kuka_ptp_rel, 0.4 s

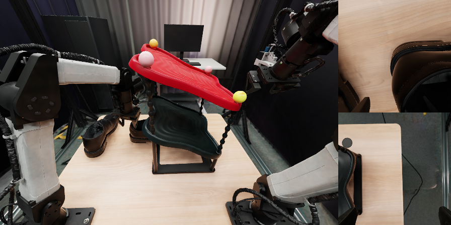R joints -13 78 98 -83 -5 -12, 280 -362 297, 46 -2 -89, -1 -100 2, 94. L joints -26 111 91 -70 -3 -15, 335 158 93, 3 4 -100, -18 -98 -4, 58. Camera -120 -8 487, 82 -4 -58, -4 -100 2

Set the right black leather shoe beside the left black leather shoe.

L: PTP_REL {A1 -0.32, A2 1.09, A3 -1.15, A4 1.74, A5 -0.07, A6 0.03}
L: GRIP(58.1)
